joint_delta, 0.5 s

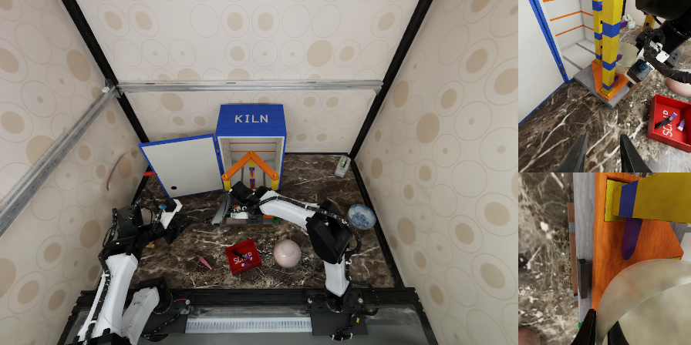R joints 50 109 83 -48 16 -48, 306 -17 97, 37 2 -93, 93 7 37, 9. L joints 12 43 32 -33 52 38, 231 222 199, 60 -68 -42, -75 -66 0, 32. Camera -145 -36 907, 64 0 -77, -1 -100 0

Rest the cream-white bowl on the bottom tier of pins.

R498525507508484501493 L500500500500500500501
